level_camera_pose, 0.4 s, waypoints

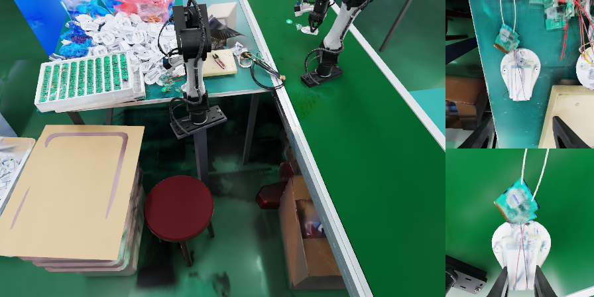R 448 706 1219, -1 100 0, 46 1 89, 26. L -107 750 921, 4 100 7, -19 -6 98, 62. Camera 818, 2 81 58, 100 -2 0
R612676555499600500546501589026 L473687480504600507481494598062

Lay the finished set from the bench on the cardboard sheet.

R612676555499600500545500589000 L472688480500600504481496598063
